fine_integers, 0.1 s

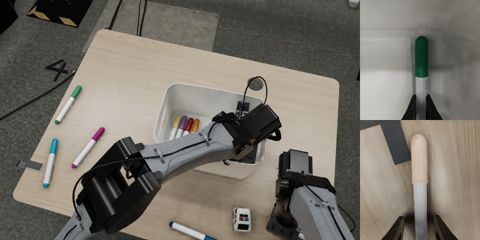R 246 -248 14, -5 -22 -97, -97 24 0, 40. L 399 -93 28, 32 -8 -94, 2 -100 9, 13. Camera 61 -35 807, 44 12 -89, 27 -96 0
24601,-24837,1398,18274,-23256,2051,3982,39896,-9310,2758,30165,577,4912,1320

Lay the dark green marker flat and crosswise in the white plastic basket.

24119,-25449,1187,18200,-23071,2169,3966,39777,-9025,2670,30139,883,4827,0
